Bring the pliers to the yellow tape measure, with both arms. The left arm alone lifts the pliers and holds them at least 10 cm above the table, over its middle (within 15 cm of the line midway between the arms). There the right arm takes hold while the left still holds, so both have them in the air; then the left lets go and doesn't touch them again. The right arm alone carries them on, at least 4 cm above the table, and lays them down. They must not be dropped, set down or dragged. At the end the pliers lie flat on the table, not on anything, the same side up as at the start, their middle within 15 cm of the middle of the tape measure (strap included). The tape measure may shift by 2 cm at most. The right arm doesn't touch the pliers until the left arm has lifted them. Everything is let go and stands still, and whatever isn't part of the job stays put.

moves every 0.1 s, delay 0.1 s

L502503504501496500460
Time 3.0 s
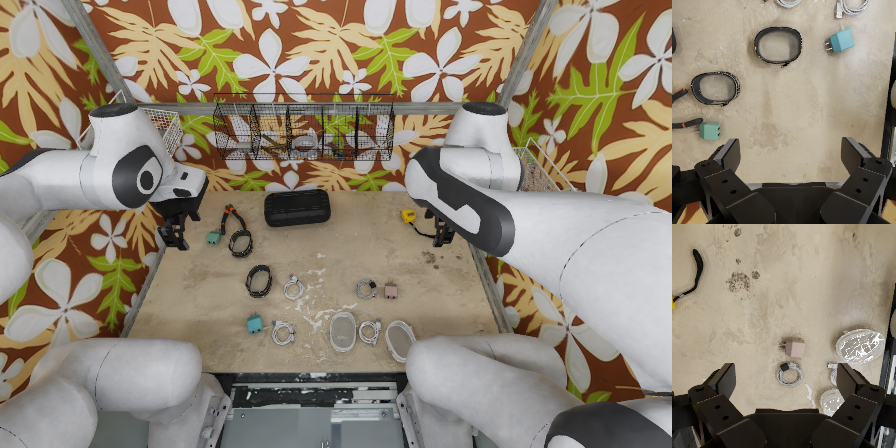C551 R561651364500600500502500400085e562565245 L409650362499600500500500400085e410565244

L503506509501493499460
L508516521504483498460
L513527532505474496470
L517540544506464495480
L519549551506457494490
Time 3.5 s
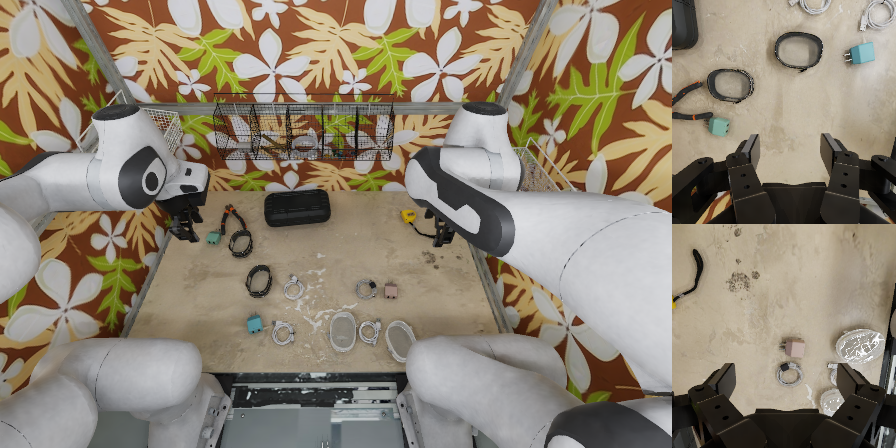C551 R561651364500600500502500400085e562565245 L411652368501600506516506401047e410564248

L518554556507453494500
L518556558507451493500
L517557559507450493500
L517557559507449492500
L516557560508449491500
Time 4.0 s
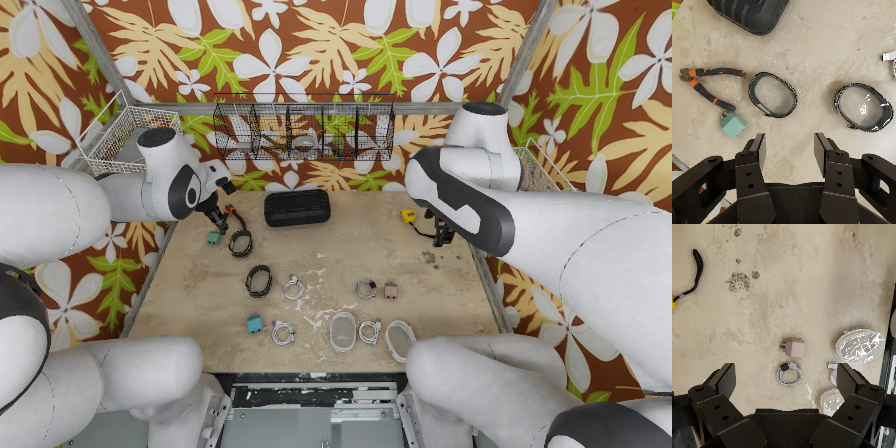C551 R561651364500600500502500400085e562565245 L417669388501598520568514428042e414558269

L513554559507453492500
L510543547505464493500
L508538543505469494500
L506532536504474494500
L505531536505473494500
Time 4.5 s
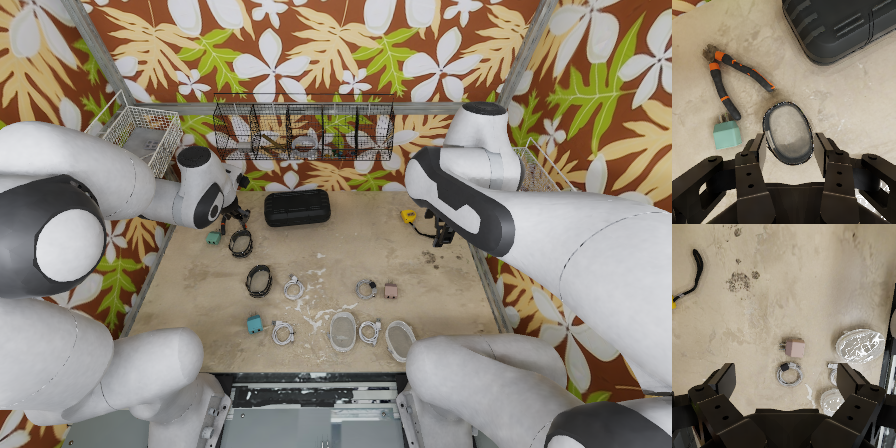C551 R561651364500600500502500400085e562565245 L419684404495596528595514471042e413558294

L506531534505474494500
L505535535506472494500
L503533531505476494500
L501538533505472494500
L502533528504477495500
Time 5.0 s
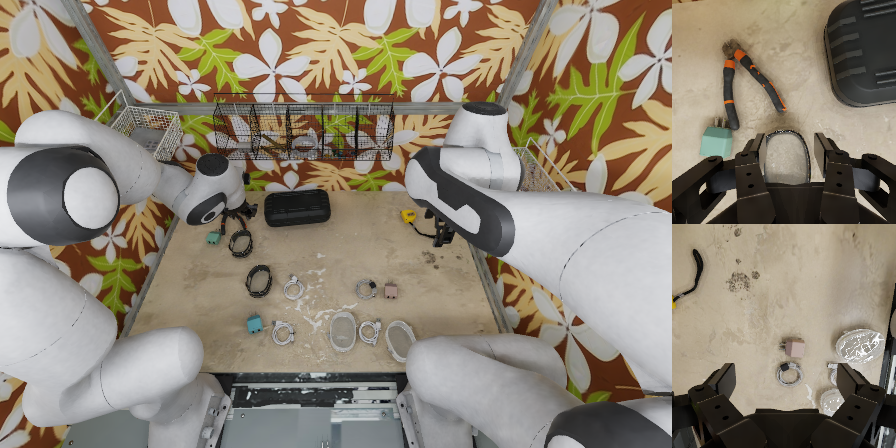C551 R561651364500600500502500400085e562565245 L419693414489594533599510504042e408562310

L499536529505475495500
L495539529506473495500
L490538525506473495500
L488536521505475496500
L490529516504481496500
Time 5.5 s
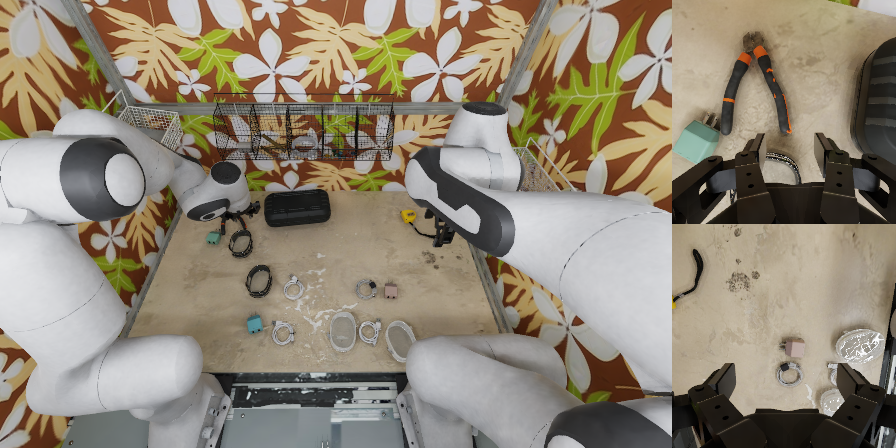C551 R561651364500600500502500400085e562565245 L416703421482592535593504536042e407568322

L492522512503486497500
L496514509502492498500
L500509507502496499500
L502506505
L502505504
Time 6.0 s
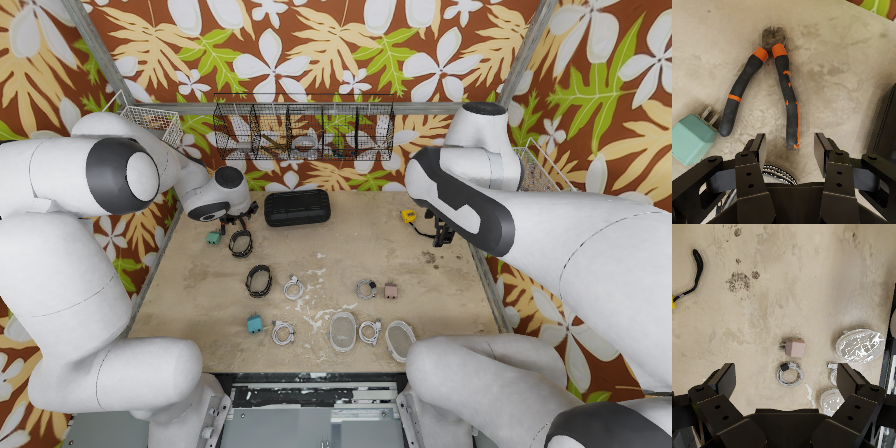C551 R561651364500600500502500400085e562565245 L413708424479592534587501550042e408572328

L502506503
L502506503
L502506503
L502505502
L501503502
